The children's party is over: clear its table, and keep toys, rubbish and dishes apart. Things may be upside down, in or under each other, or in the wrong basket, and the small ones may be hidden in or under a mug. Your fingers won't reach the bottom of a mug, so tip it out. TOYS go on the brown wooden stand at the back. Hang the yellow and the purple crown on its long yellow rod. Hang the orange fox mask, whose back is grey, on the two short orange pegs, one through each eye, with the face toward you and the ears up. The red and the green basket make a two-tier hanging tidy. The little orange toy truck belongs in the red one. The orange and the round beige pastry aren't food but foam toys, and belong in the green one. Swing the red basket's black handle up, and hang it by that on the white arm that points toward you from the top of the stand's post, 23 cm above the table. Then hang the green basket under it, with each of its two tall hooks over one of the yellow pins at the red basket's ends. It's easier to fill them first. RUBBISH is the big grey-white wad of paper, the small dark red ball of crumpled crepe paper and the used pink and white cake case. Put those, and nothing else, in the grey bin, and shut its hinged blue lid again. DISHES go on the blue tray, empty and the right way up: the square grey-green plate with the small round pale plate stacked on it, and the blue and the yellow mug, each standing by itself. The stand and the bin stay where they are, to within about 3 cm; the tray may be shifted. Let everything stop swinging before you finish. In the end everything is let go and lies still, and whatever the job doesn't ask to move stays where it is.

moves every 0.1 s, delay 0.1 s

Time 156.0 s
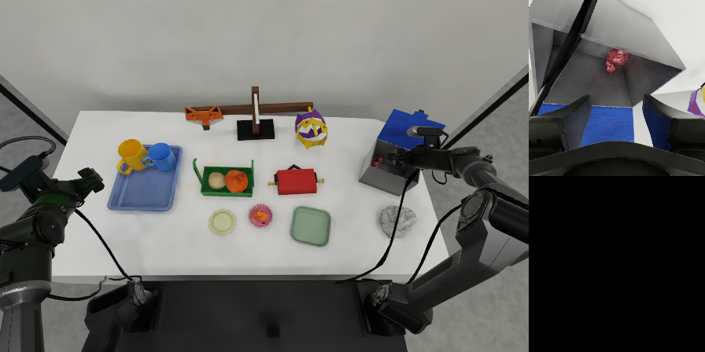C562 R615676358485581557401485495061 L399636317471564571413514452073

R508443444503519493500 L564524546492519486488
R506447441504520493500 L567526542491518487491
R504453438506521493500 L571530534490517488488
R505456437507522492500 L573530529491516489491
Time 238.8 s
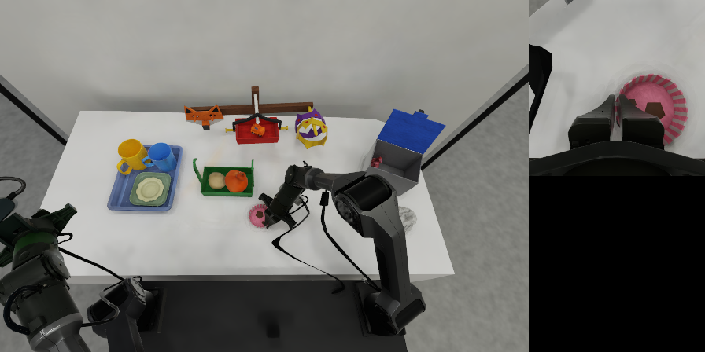C562 R508712311465586464428499570004 L383634293437553558432500427021

R502481499
R502474500
R501478498
R501485497
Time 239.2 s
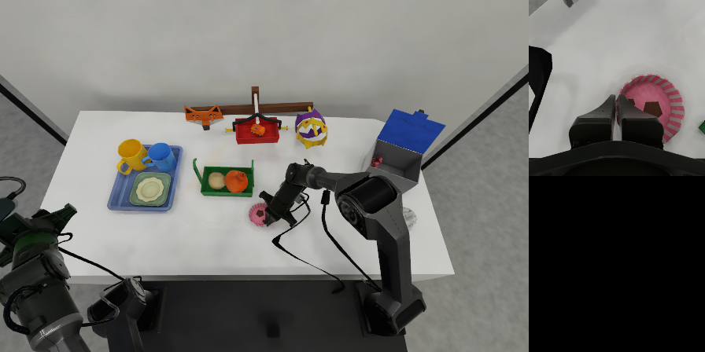C562 R508708311465587466429499571003 L383634293437553558432500427021

R501491498
R501493498
R501493499
R500495499
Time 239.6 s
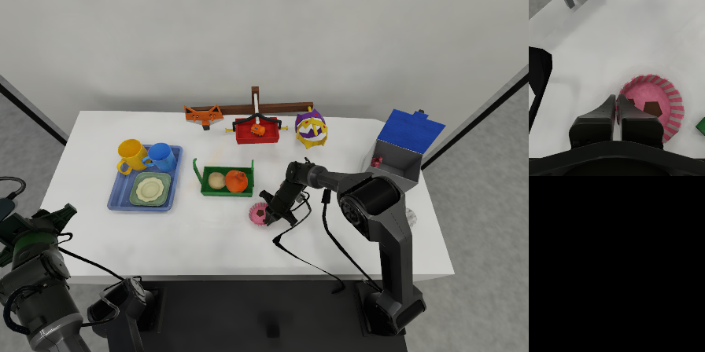C562 R508706311465587465429500571003 L383634293437553558432500427021

R500497500
R499498501
hold
hold
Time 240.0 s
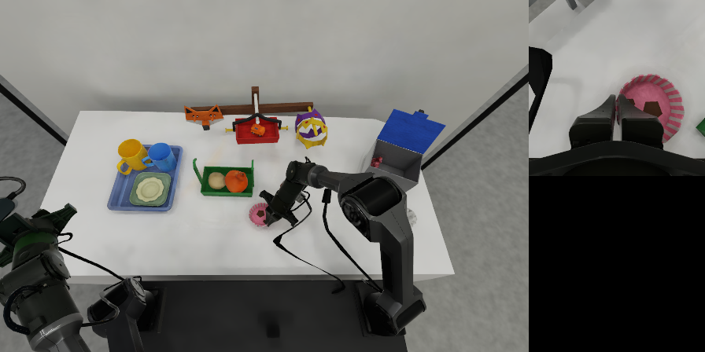C562 R509705311465587464429501570003 L383634293437553558432500427021

hold
hold
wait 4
R509496508503497499497
R519491516506495499497
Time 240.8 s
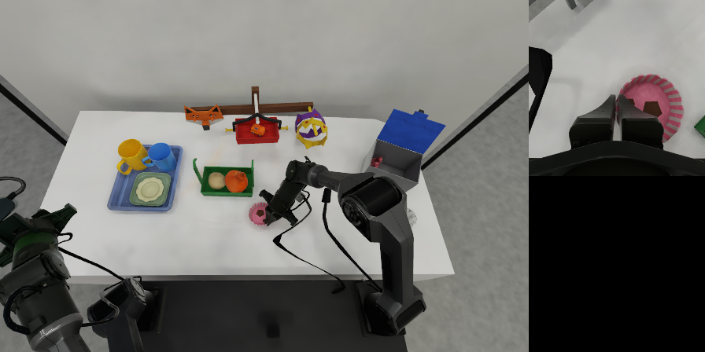C562 R508705311465587465429500570003 L383634293437553558432500427021

R536483530512491497497
R551477541515488496497
R561473546516486493497
R566472545516485491497
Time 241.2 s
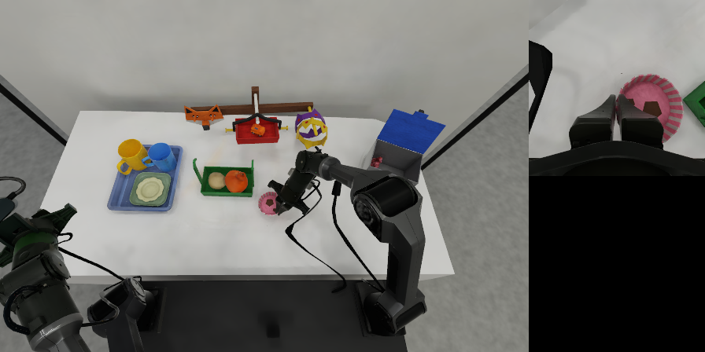C562 R519699321471592473422494563003 L383634293437553558432500427021

R568472541515486489497
R570472538514487488497
R571473537513489486497
R571473537513490486497
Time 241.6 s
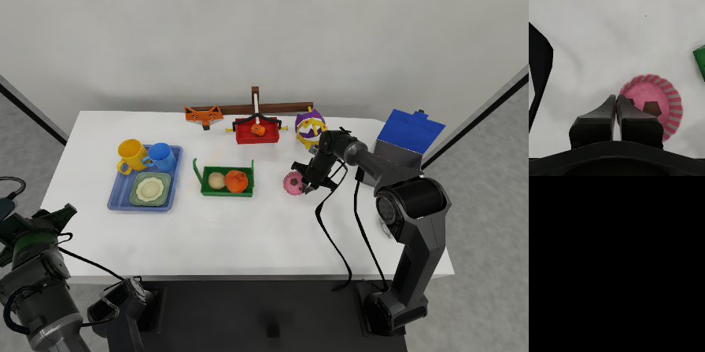C562 R541689335485598486413494549003 L383634293437553558432500427021

R571473538513491485497
R571472538514492484497
R573472535513493483497
R575471532512494483497
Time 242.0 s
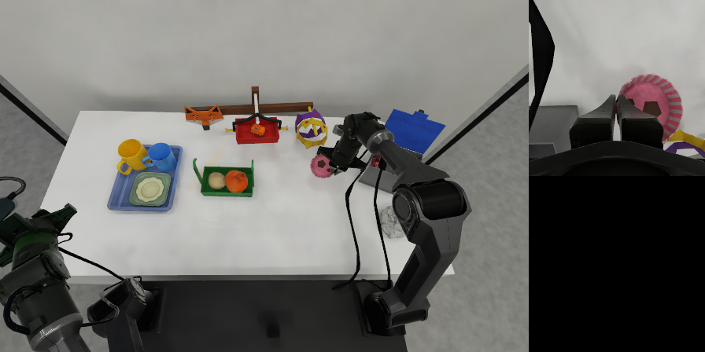C562 R563680347502600500409502541003 L383634293437553558432500427021

R577472527510495482497
R579473522508495480497
R581476514505496479497
R583478507502496478497
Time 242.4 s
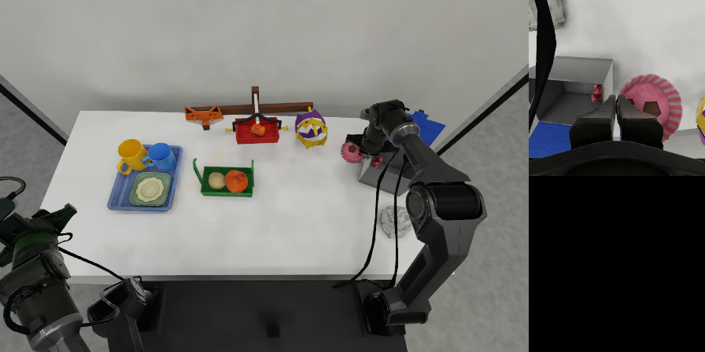C562 R588672356522597512409516537003 L383634293437553558432500427021

R578485499499496480497
R573490494496496481497
R563499496496494484497
R556508498496492486497
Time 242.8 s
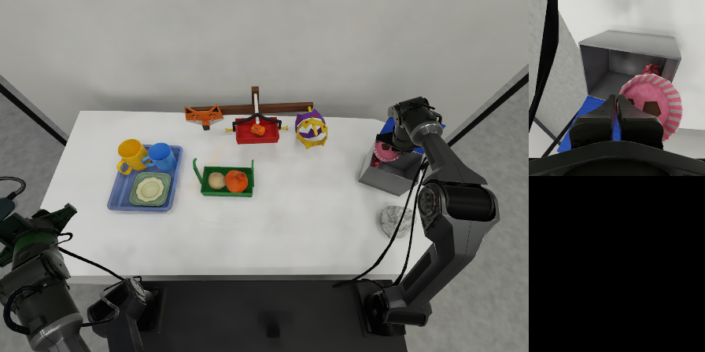C562 R613667356542590511413536534003 L383634293437553558432500427021

R543524501496490489497
R532539502495489492498
R520554502494489496498
R513564502495490499497
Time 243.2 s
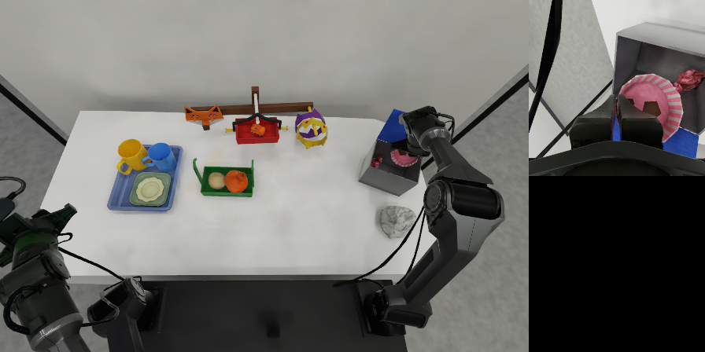C562 R626673355551585511416547526003 L383634293437553558432500427021

R508563501496492500498
R505559500497494500498
R503544500499496500497
R502534501
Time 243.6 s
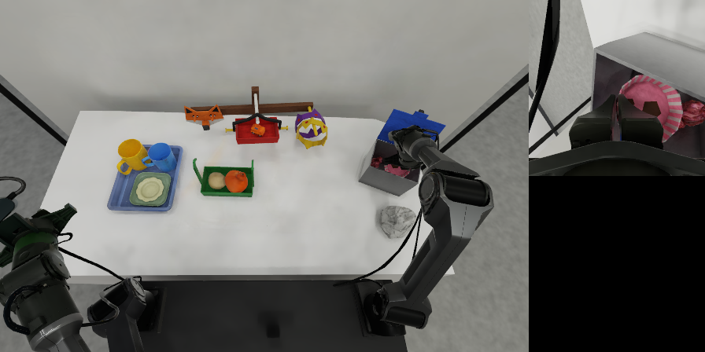C562 R629691355551585511414549516003 L383634293437553558432500427021

R501521501
R501513500
R501508499500500501514
R501507498500500501508
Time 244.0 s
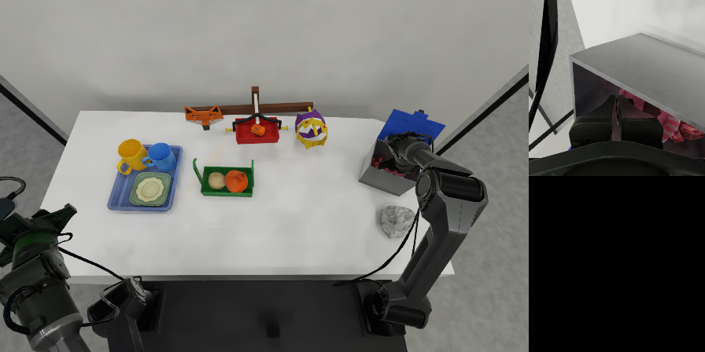C562 R629696355551585512415550515004 L383634293437553558432500427021

R501508498
R501508498
R500507498
R500504499
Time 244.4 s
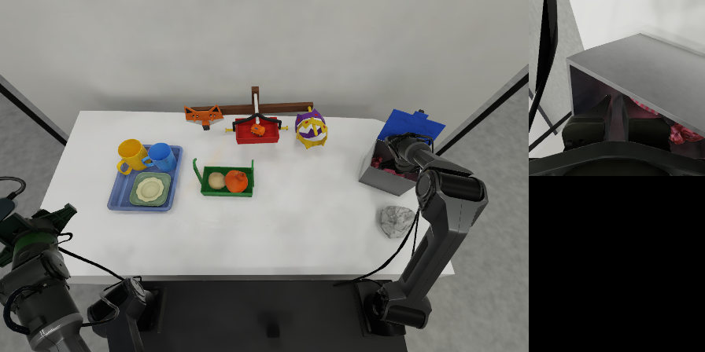C562 R629697355551585512414549516011 L383634293437553558432500427021

R500502500
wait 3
R497494499
R494488498
R490477496
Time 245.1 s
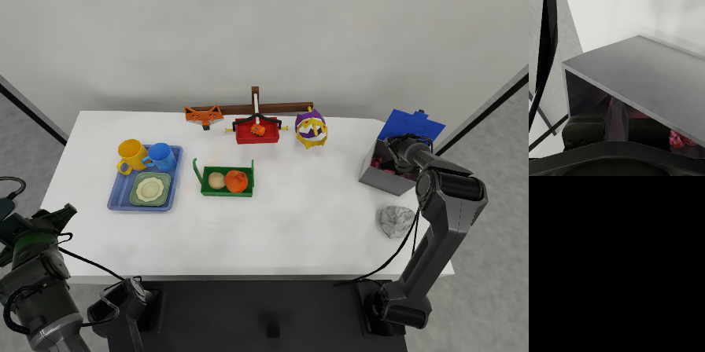C562 R629698355551585512414549515011 L383634293437553558432500427021

R487468496
R488452492501502499515
R490442489501504499515
R497445482499505501523
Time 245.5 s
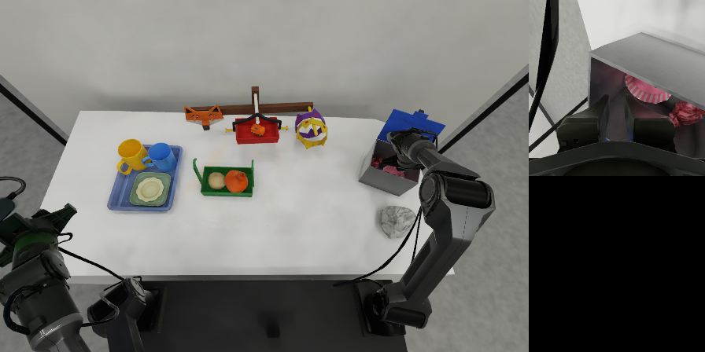C562 R627685353552585513415549518024 L383634293437553558432500427021

R502452477497505502516
R502468470494502506523
R503480463492501510517
R496501452489497516533
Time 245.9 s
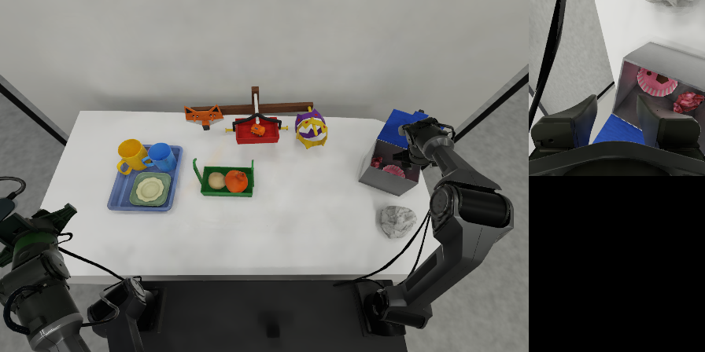C562 R627673347549587508414547519051 L383634293437553558432500427021

R489519443486494521526
R480535441488490525532
R475543445491489527521
R474542456497490525510
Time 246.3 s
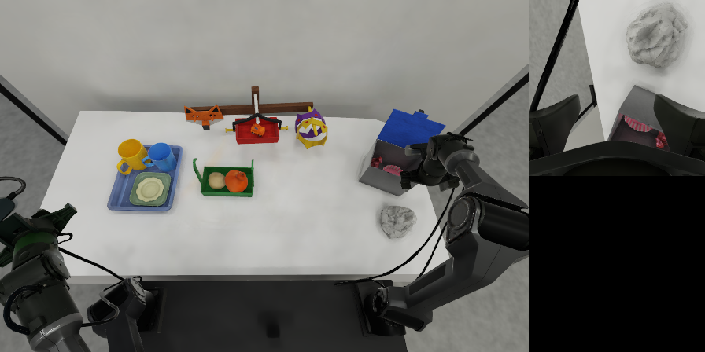C562 R625680327527596497404528509093 L383634293437553558432500427021

R476538466502491522500
R481528478505494516500
R486520485506496512500
R491509494505498506500
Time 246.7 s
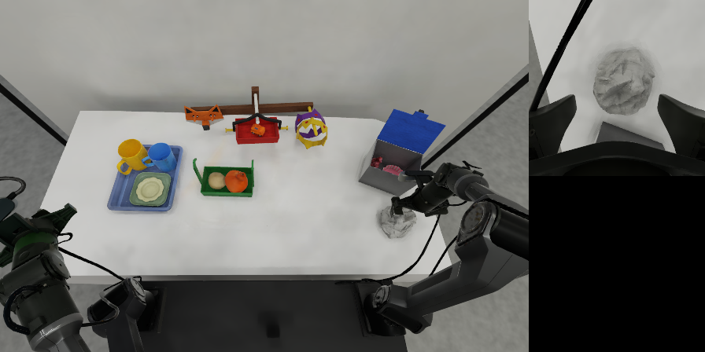C562 R618693314504600496400504501098 L383634293437553558432500427021

R495502500503498503500
R498497503
R499497503
R499497503
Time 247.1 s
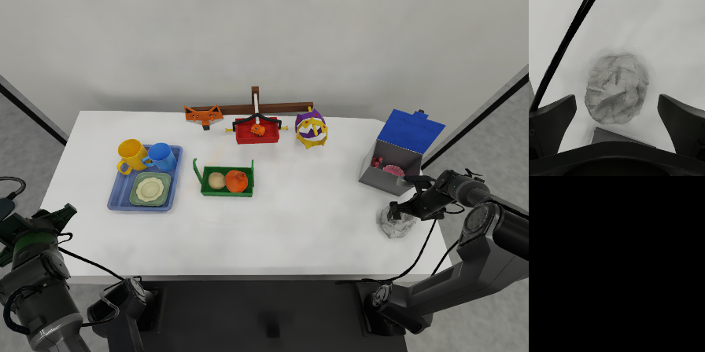C562 R616695313500600498400500499098 L383634293437553558432500427021

R499497503
R499497503
R500497502
R500498502
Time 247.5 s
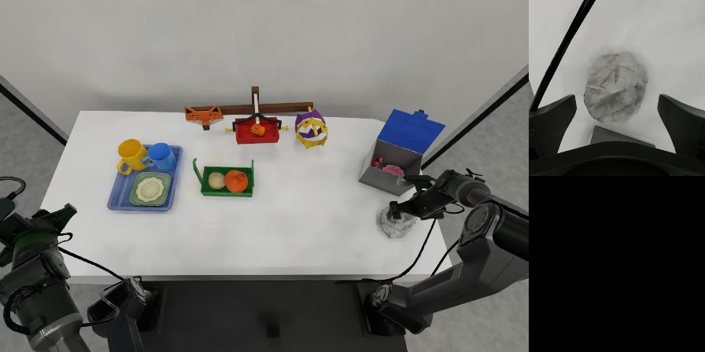C562 R616695313500600499400500499098 L383634293437553558432500427021

hold
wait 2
R500512501
R500524501
R500530501
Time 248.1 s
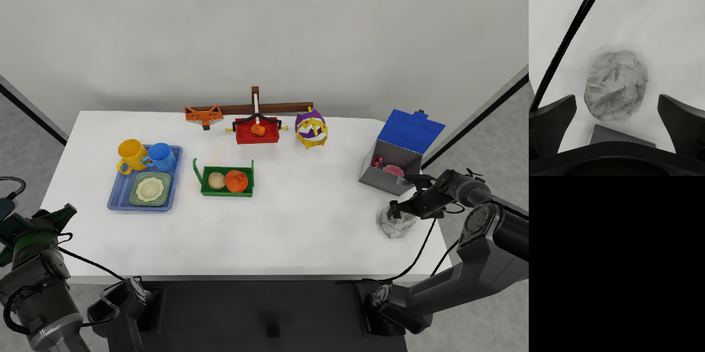C562 R616696314500600500400500499098 L383634293437553558432500427021

R498532498
R497522496499500501495
R497513496499500500495
R497507496499500500492
